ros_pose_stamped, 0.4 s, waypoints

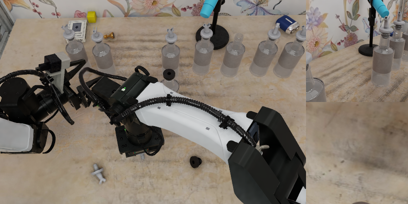R 252 65 48, -4 3 -100, 26 -96 -4, 32. L 425 197 147, 70 -71 0, -71 -70 0, 74. Camera -8 0 705, 52 5 -85, 3 -100 -4
right_pose: {position: {x: 0.2522, y: 0.0652, z: 0.0482}, orientation: {x: -0.991, y: -0.132, z: 0.017, w: 0.016}}
right_gripper: {position: 0.0315}
left_pose: {position: {x: 0.4251, y: 0.1967, z: 0.1466}, orientation: {x: 0.654, y: -0.271, z: 0.652, w: 0.272}}
left_gripper: {position: 0.0742}

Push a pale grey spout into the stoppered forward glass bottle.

right_pose: {position: {x: 0.3304, y: 0.0526, z: 0.1916}, orientation: {x: -0.906, y: -0.334, z: -0.144, w: 0.219}}
right_gripper: {position: 0.0117}
left_pose: {position: {x: 0.3992, y: 0.1356, z: 0.1464}, orientation: {x: 0.632, y: -0.319, z: 0.630, w: 0.320}}
left_gripper: {position: 0.0748}
